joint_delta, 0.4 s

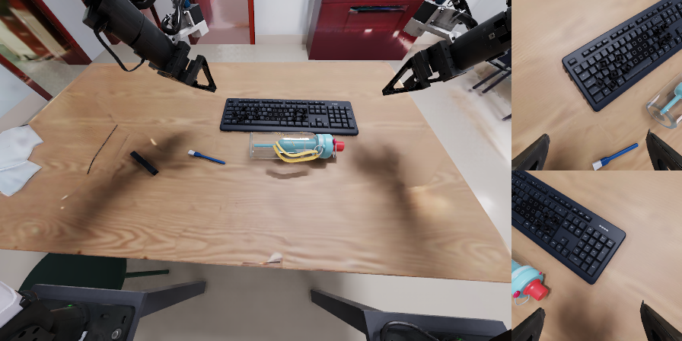R joints -10 121 111 -62 -26 -37, 482 -313 153, 35 40 -85, 56 -82 -16, 91. L joints -11 121 110 -54 21 19, 487 156 154, 33 -42 -84, -59 -79 17, 91. Camera 104 -13 388, 51 6 -86, 6 -100 -3

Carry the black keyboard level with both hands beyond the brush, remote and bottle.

done
